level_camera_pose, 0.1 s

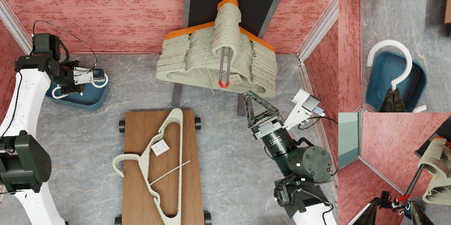R 191 524 305, -49 -27 83, 41 77 49, 50. L -276 748 493, 30 87 40, 8 40 -91, 5. Camera 913, 1 89 45, 100 -1 0
R548631326451473583541577549050 L431687373530587540508540409005

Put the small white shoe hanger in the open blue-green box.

R545633326438487578549571550049 L427691378534586538504539408000
